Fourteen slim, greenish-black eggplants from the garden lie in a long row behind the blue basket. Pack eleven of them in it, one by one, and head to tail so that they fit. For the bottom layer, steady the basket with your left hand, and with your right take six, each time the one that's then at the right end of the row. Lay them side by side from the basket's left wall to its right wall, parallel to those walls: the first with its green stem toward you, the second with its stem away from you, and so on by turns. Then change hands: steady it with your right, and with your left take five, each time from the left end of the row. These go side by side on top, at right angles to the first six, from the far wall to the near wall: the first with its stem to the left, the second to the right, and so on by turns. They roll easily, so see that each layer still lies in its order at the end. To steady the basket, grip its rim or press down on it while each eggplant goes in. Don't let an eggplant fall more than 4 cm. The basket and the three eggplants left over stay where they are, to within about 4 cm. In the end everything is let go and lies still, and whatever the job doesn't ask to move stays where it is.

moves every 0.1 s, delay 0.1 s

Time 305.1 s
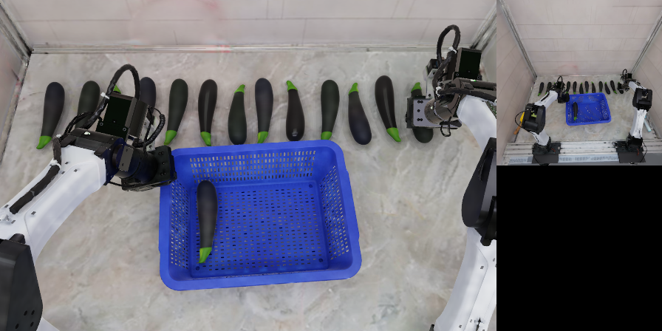C564 R601716387501591541400500503059 L462698339534591524407537494013

R500500501501500500490
R500500500500500500490
R500500500500500500490
R500500499500500500490
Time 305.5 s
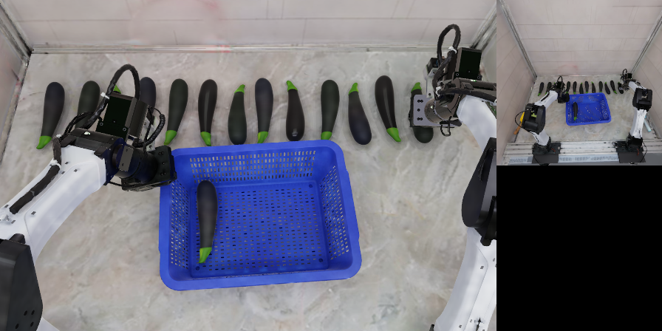C564 R601716387501591541400500503046 L462698339534591524407537494013

R500500499500500500490
R500500499500500500490
R500500499500500500490
R500500500500500500490
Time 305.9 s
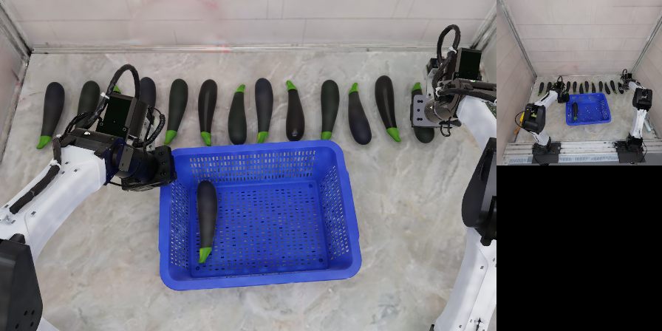C564 R601716387501591541400500503040 L462698339534591524407537494013

R500500500500500500495
R500499499500500500495
R500492499500500500495
R500484499500500500505
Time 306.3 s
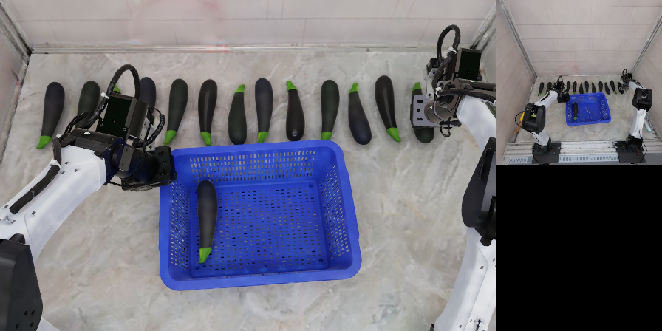C564 R601716387501591541400500503039 L462698339534591524407537494013

R500463499
R500442499
R492420495
R484404490
R465409475
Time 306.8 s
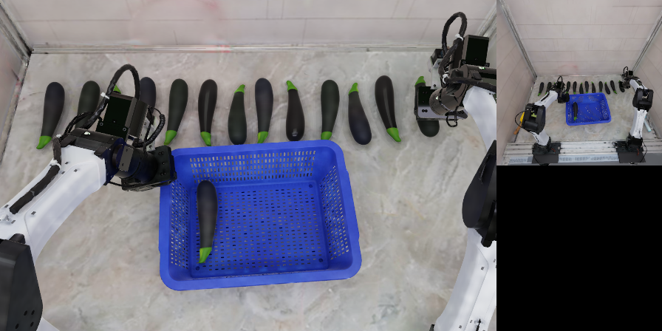C564 R600706387501592539400499503039 L462698339534591524407537494013

R449420465502499499500
R437443454
R434462449498501500500
R437477448498502500500
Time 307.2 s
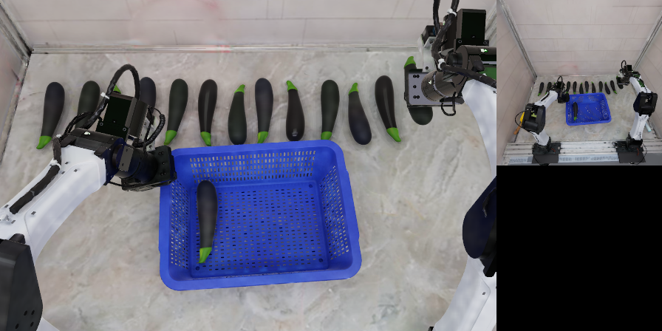C564 R579682376497591542400499496039 L462698339534591524407537494013

R440481451499504500500
R440483453501505499500
R439482455503505499500
R439484455504506499500
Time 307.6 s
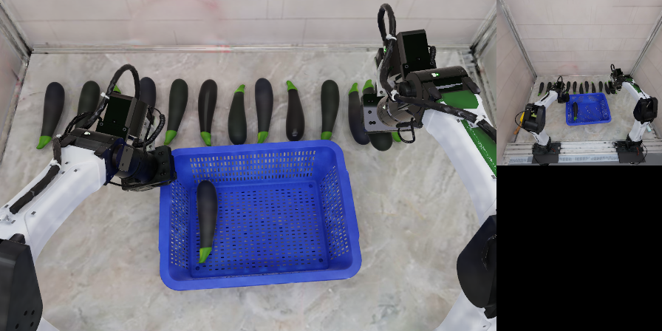C564 R556681359496592538400499492039 L462698339534591524407537494013

R441486456504506500500
R443488457504507500500
R443489457503508500500
R443491457503508500500
